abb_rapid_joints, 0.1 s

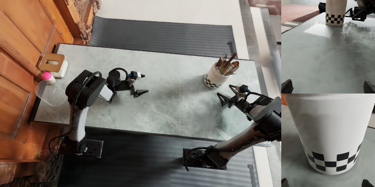R joints -43 121 50 12 -74 -54, 372 -434 37, 76 61 -24, 62 -79 -5, 93. L joints -22 128 46 68 51 9, 365 19 52, 27 -95 -16, -96 -28 5, 93. Camera -33 17 897, 37 2 -93, 9 -100 1
T_ROB_R: MoveAbsJ [-42.7,121.0,50.4,12.0,-73.9,-54.3], vmax, fine, tool0;
T_ROB_R: g_MoveTo 93.2;
T_ROB_L: MoveAbsJ [-22.3,128.2,45.6,67.8,50.9,8.8], vmax, fine, tool0;
T_ROB_L: g_MoveTo 93.2;

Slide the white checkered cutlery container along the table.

T_ROB_R: MoveAbsJ [-42.5,121.8,51.7,16.6,-78.0,-52.0], vmax, fine, tool0;
T_ROB_L: MoveAbsJ [-22.5,129.1,46.3,71.1,53.5,8.3], vmax, fine, tool0;
